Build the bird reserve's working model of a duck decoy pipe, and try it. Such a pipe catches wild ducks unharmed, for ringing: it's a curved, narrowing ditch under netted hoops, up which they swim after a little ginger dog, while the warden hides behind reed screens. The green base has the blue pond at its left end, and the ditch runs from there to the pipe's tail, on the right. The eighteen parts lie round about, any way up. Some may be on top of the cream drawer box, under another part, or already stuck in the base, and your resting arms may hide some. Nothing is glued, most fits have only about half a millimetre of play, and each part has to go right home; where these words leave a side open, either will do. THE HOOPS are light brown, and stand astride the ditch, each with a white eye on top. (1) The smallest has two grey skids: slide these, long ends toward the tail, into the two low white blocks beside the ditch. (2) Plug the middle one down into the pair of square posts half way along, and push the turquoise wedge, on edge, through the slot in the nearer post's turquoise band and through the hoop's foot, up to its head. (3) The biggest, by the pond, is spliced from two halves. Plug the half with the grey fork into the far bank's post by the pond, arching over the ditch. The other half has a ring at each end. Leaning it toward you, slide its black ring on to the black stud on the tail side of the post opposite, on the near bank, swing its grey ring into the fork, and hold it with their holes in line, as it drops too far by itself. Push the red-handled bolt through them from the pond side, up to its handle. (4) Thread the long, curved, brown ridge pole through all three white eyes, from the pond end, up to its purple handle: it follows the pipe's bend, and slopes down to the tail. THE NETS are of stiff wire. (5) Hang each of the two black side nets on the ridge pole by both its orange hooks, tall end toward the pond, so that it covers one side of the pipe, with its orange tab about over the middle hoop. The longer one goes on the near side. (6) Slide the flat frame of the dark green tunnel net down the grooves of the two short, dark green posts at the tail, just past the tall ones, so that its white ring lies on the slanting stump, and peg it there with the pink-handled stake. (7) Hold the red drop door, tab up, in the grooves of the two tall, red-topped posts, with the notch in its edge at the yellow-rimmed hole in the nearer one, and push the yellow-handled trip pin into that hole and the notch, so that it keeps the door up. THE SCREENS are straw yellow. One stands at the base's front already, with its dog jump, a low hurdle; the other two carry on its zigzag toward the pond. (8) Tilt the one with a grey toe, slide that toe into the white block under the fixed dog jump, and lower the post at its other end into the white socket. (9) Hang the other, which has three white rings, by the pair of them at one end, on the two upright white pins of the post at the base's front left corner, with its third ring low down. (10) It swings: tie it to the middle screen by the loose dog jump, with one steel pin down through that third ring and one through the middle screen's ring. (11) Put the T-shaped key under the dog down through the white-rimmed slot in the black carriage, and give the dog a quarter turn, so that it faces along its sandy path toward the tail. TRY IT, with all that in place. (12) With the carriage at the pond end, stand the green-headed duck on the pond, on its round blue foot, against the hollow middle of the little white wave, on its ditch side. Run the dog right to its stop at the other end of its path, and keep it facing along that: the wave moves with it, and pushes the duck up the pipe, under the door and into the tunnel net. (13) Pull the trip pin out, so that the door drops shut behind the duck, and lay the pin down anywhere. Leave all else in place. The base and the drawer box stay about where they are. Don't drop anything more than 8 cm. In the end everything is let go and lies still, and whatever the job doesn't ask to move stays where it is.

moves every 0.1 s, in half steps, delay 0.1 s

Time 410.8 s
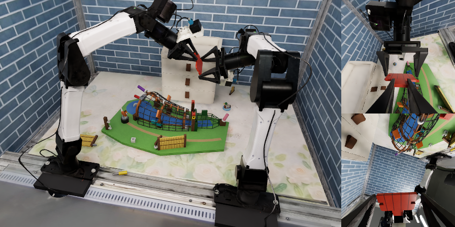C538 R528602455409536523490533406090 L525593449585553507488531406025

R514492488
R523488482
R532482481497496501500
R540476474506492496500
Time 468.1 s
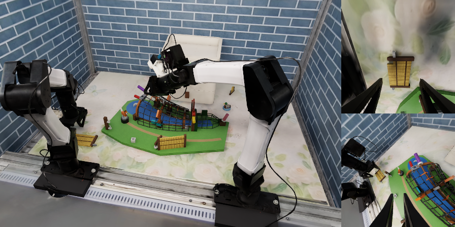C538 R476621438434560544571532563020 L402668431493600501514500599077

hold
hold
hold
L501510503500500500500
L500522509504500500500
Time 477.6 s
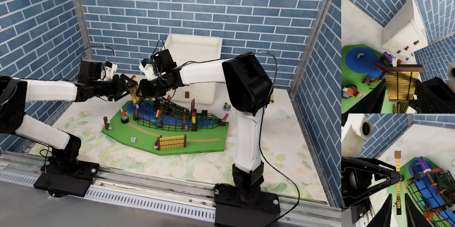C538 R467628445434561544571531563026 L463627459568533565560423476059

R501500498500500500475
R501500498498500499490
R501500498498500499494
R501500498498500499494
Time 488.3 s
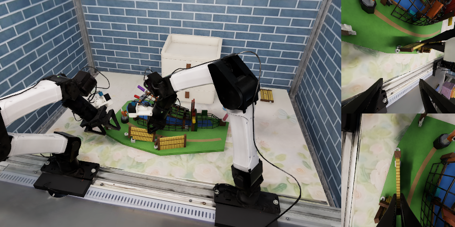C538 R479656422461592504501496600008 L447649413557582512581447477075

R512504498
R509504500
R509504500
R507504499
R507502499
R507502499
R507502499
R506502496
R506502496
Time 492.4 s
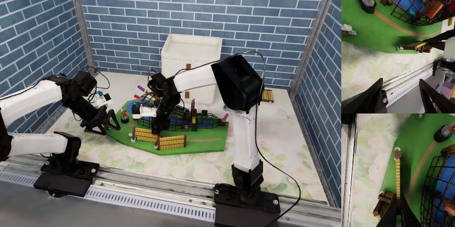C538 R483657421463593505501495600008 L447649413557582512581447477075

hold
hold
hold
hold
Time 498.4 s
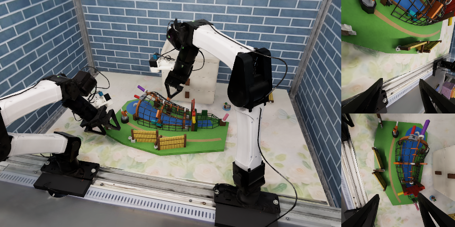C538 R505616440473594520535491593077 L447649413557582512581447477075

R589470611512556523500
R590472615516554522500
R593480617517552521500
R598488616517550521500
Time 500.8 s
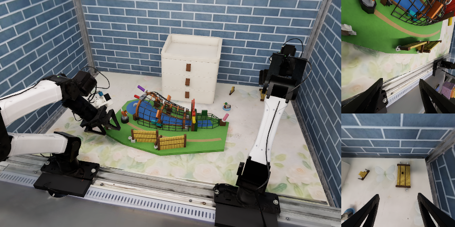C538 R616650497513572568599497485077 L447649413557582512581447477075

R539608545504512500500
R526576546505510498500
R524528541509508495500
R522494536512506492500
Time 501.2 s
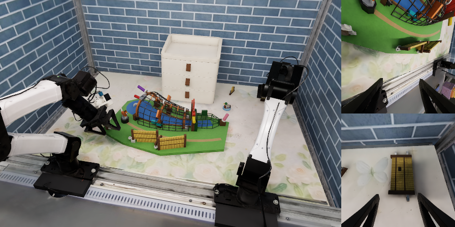C538 R619668501513574566598499482077 L447649413557582512581447477075

R521484527510506491500
R519490521508506492500
R517496516507506494500
R515498515506506496500
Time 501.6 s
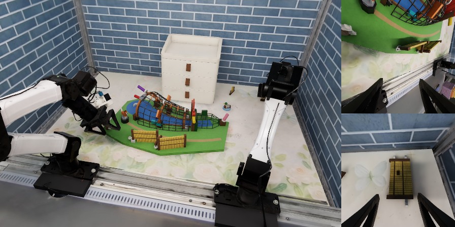C538 R620666502515572568598498481077 L447649413557582512581447477075

R512502514504504495500
R509506510
R503510503
R500508500
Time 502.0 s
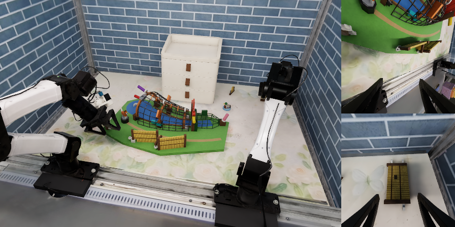C538 R622666504518570569598496479077 L447649413557582512581447477075

R498504499
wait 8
R499512508
R500522515
R501520513
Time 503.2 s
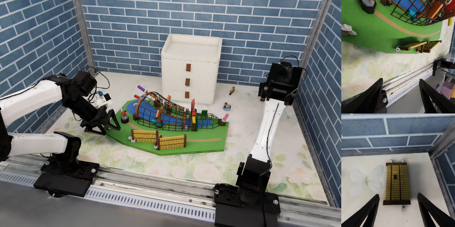C538 R622667505518571569598496479077 L447649413557582512581447477075

R501520513499500502500
R503512514
R505508518
R502508510
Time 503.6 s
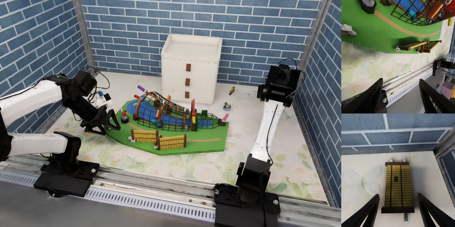C538 R622670507517571569598496479077 L447649413557582512581447477075

R500510509
R500510509
R503510512
R502514512
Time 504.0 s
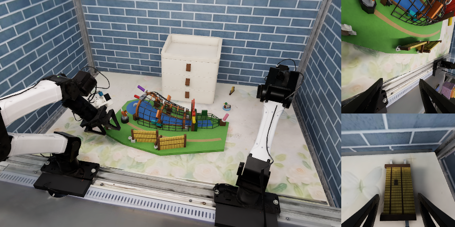C538 R622672509517570569598496480077 L447649413557582512581447477075

R502512505
R500508500
R499504497
hold
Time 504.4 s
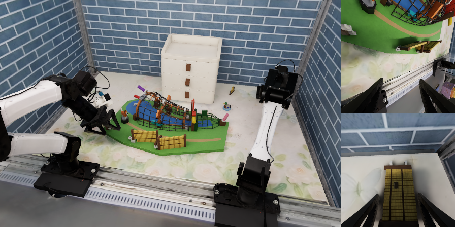C538 R622673510517570569598496480077 L447649413557582512581447477075

hold
R502502496497502503460
R502502496497502501460
R502504496497502501460
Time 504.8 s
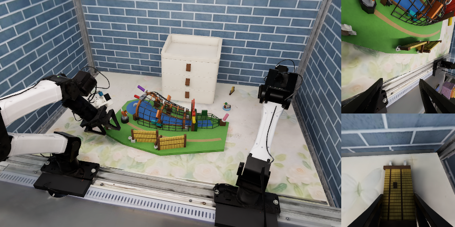C538 R622673510517570569598496479060 L447649413557582512581447477075

R501504498499500502460
R501504498499500502460
R501504498
R501504498
R501504498
R501504498
R501504498
R501504498
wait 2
R498504499
R498504499
R498504499
R498504499
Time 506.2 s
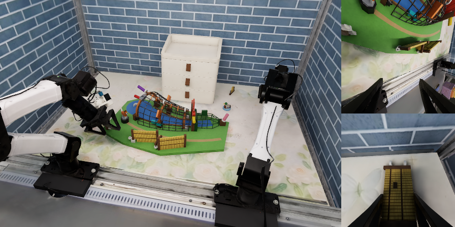C538 R622673510517571569598497479059 L447649413557582512581447477075

R498502499
R498502499
R496502498
R496502498
R496504498
R499502497
hold
hold
R496502498
R496502498
hold
R499504497
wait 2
R497492492496500500490
R495480487493500501490
R490448487492500503490
R487418484489500504490
R473374493493500506490
R461338505500498504490
R442304518511494500490
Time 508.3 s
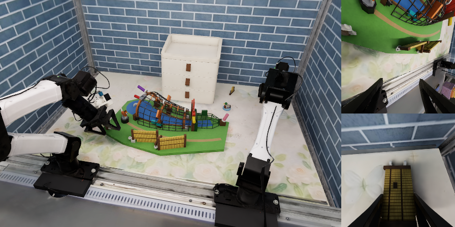C538 R619670507512578562598501479059 L447649413557582512581447477075

R430276531520492498490
R419266530525490498490
R414268528529490497490
R408282517529490499490
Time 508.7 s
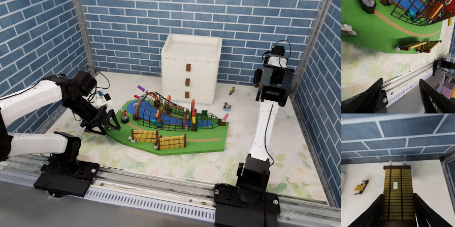C538 R608648512507575565599503485059 L447649413557582512581447477075

R405296509529490504490
R399302506531490505490
R394300504534488506490
R389300500536486507490
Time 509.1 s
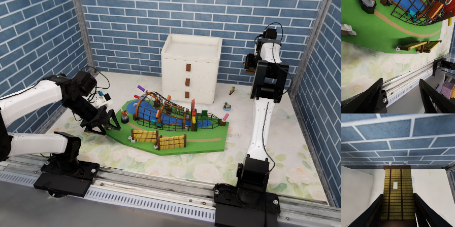C538 R592631514500572569599509491059 L447649413557582512581447477075

R383296497540484509490
R379298491541482511490
R377302486543480512490
R373308480542478514490
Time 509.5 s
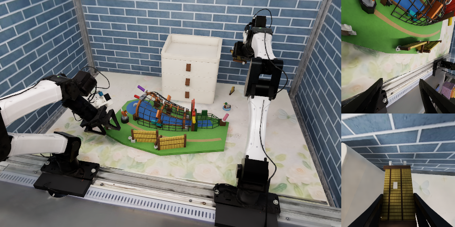C538 R573616514488565575599517502059 L447649413557582512581447477075

R371316477543476516490
R369330471540474517490
R343336469542464518490
R326340464542460518490
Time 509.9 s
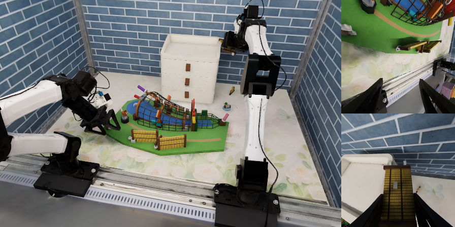C538 R555603511474558577596525513059 L447649413557582512581447477075

R341348455540462519490
R361364448536466518490
R369374445533466519490
R369388439531466518490
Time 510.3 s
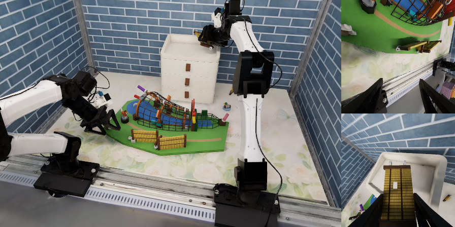C538 R531596505454551573588533533059 L447649413557582512581447477075

R363394434531462518490
R362404427528460516490
R365406424527460518490
R373416421525460517490 L504490515497492497460
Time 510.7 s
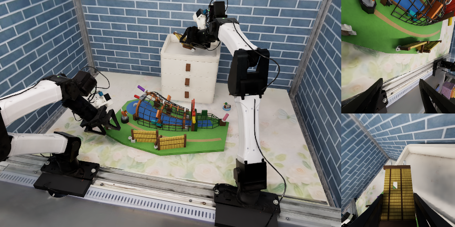C538 R509595495436547561577540550059 L447649413557582512581447477075

R377426416525460517490 L509478530496482494460
R381436413523458517490 L516454559494468489469
R383444412523456517490 L521434583494456484490
R389456415521454516490 L521418607494450480495
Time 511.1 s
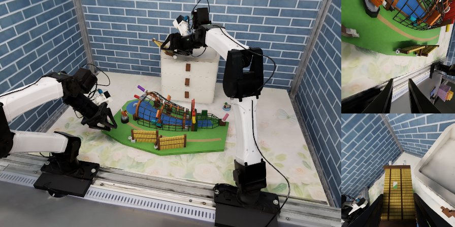C538 R489600483422545544562546563059 L449645420557581516582445488027

R392468416521454518490 L520414615494446478500
R406492435521454516490 L516414620493446475500
R415518454522454514490 L511414620494446473500
R442546497522462514490 L506416622492446473500
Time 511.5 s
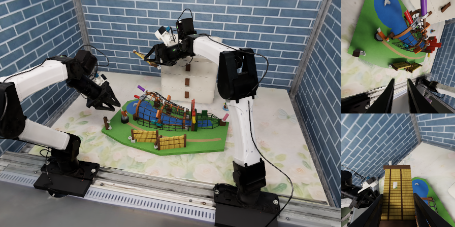C538 R475606473413542526547551572059 L450634436557577527579439509027

R463584530517468512490 L501416623493448471500
R473596536510470511490 L497420627494448469500
R474582530510470513490 L493422628496450470500
R469516511517476516490 L492434625499456471500
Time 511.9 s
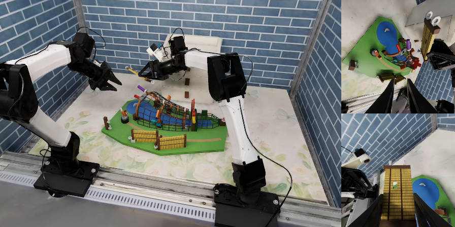C538 R468630474409541507532558574059 L449621458557571541563430533027

R464456493525478517490 L492440623502460475500
R469422491531484518490 L505470589502474481500
R477422497530488515490 L516492559499486487500
R482432501527492514490 L512500532499492493500
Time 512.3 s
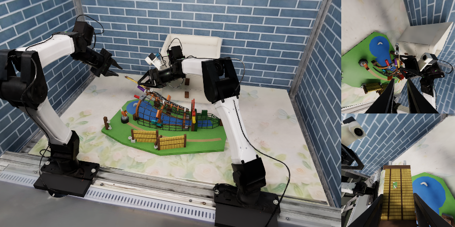C538 R466633474407538502526559576059 L448617472556567549551426543027

R488434503526494511490 L508496521502496496500
R489436506526494511490 L504492515
R489438504524496510490 L505492513
R491442505522496510490 L503492512
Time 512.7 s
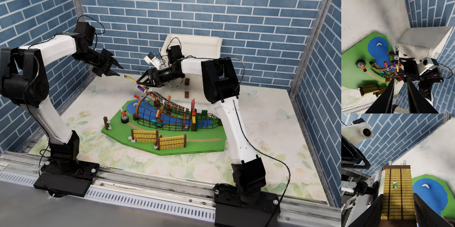C538 R465631474407536502523557579059 L449617474556567549549426545027

R493454501517498507490 L503492512
R496460498511498505490 L504494511
R499468497507500503490 L503494508
R501476498 L500496504
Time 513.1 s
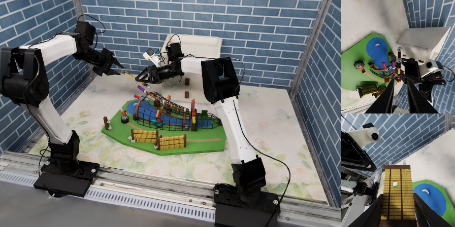C538 R464628474406533503521553582059 L449616475557566550549425544027

R503486499
hold
R502508501
R502512501
